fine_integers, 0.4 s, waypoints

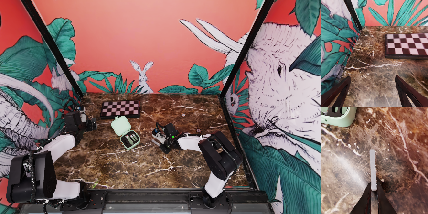R 287 -79 14, 26 36 -89, 80 -61 -1, 11. L 390 380 126, 76 21 -61, 18 -98 -12, 91. Camera -105 -49 869, 64 -2 -77, -1 -100 2
28675,-7924,1443,-25705,-12688,-5999,1115,38990,37980,12566,-26631,-1620,-12801,9139

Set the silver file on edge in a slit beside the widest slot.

28623,-7114,5283,-25830,-11348,-6044,596,37465,30662,14522,-29209,-2328,-13335,7423
